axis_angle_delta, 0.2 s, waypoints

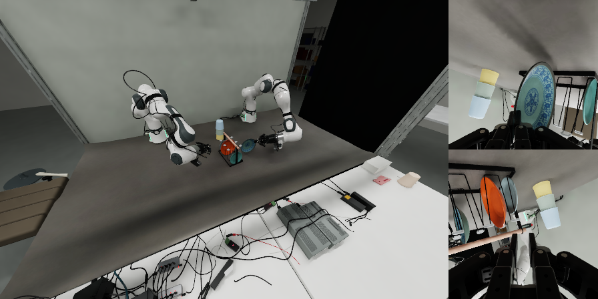R 525 -162 191, -63 67 -39, -78 -57 28, 17. L 537 251 128, -59 -72 -36, 81 -53 -26, 5. Camera 1357 -377 828, -73 30 -62, 39 92 0

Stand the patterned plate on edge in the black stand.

right position: 0.0 0.0 0.0; gripper: 1.7
left position: 0.1 -3.1 0.1; rotation: 0.72 0.56 0.42 1.1; gripper: 0.0
